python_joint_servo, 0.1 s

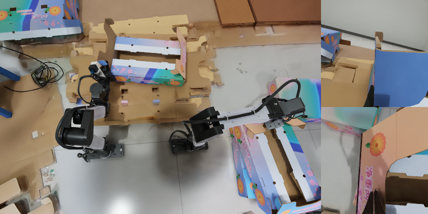R joints -82 80 78 -55 -1 1, 56 -578 233, 10 -52 -84, -99 -15 -3, 0. L joints -8 86 23 71 -2 -15, 406 179 234, 99 -10 13, -14 -96 26, 3. Camera -151 -29 1017, 36 -6 -93, -8 -100 3
right.servo_j([-1.429, 1.401, 1.355, -0.968, -0.024, 0.016])
right.gripper.move(0.000)
left.servo_j([-0.140, 1.509, 0.407, 1.231, -0.031, -0.256])
left.gripper.move(0.003)

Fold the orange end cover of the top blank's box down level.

right.servo_j([-1.447, 1.398, 1.318, -0.929, -0.004, 0.012])
left.servo_j([-0.142, 1.498, 0.409, 1.219, -0.045, -0.253])
left.gripper.move(0.000)
